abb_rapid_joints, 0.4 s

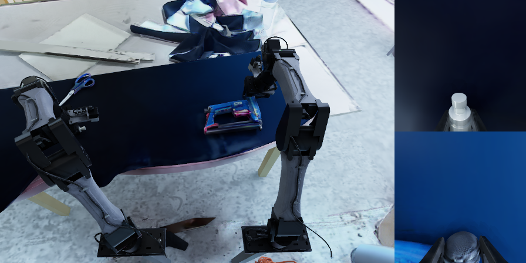R joints 0 127 121 -68 -13 -3, 494 -194 127, 26 23 -94, 10 -97 -21, 44. L joints 34 116 103 -68 9 106, 362 450 110, 20 -5 -98, -94 -30 -17, 23. Camera -118 22 831, 54 -1 -84, -2 -100 0
T_ROB_R: MoveAbsJ [-0.2,126.5,120.7,-68.1,-12.5,-2.8], vmax, fine, tool0;
T_ROB_R: g_MoveTo 43.5;
T_ROB_L: MoveAbsJ [34.3,116.2,102.8,-68.1,9.4,106.3], vmax, fine, tool0;
T_ROB_L: g_MoveTo 23.2;

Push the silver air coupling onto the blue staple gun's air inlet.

T_ROB_R: g_MoveTo 27.7;
T_ROB_L: MoveAbsJ [20.0,106.2,97.4,-65.4,5.5,93.3], vmax, fine, tool0;
T_ROB_L: g_MoveTo 6.6;
